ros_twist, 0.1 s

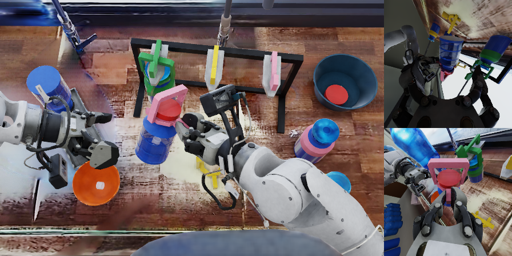R 445 42 234, 60 73 -33, 56 -67 -49, 10. L 434 178 196, 2 -88 -48, 85 26 -45, 114. Camera 166 20 893, 38 0 -92, 0 -100 0

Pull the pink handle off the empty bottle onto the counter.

right_twist: {linear: {x: 0.010, y: 0.008, z: -0.007}, angular: {x: 0.07, y: 0.42, z: -0.23}}
right_gripper: {position: 0.000}
left_twist: {linear: {x: 0.005, y: 0.000, z: 0.001}, angular: {x: 0.00, y: 0.00, z: 0.00}}
left_gripper: {position: 0.115}
